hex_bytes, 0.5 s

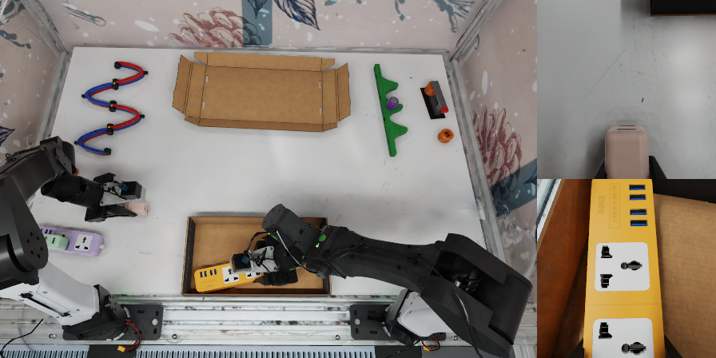R -7 821 123, -61 79 -13, -20 1 98, 48. L -300 816 262, 58 82 -1, -2 0 -100, 26. Camera 847, 2 92 38, 100 -2 0

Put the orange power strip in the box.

7FF8028068077DF80958B80080080080080080079D
